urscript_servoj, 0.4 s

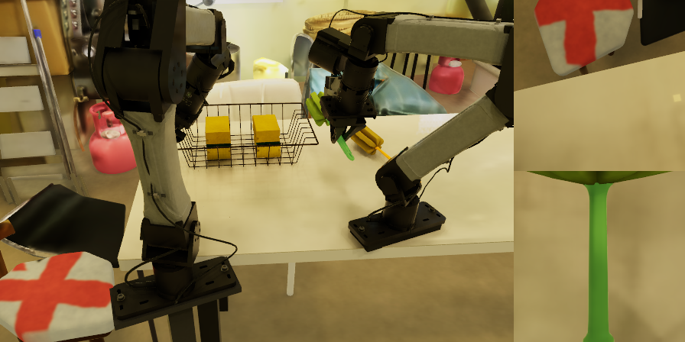R joints 28 54 50 -73 8 38, 160 -172 151, 27 -1 -96, -19 -98 -4, 19. L joints -32 84 70 -78 -32 -92, 248 181 175, 26 47 -85, 87 -50 -2, 77. Camera -505 286 557, 79 -32 -53, -37 -93 0
servoj([0.4877, 0.9355, 0.8649, -1.2660, 0.1400, 0.6673]) # right
rq_move(203) # right
servoj([-0.5549, 1.4632, 1.2189, -1.3622, -0.5617, -1.6096]) # left
rq_move(41) # left

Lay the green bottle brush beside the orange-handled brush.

servoj([-0.0564, 0.9631, 0.7887, -1.1697, -0.0150, -0.0532]) # right
rq_move(255) # right
rq_move(38) # left
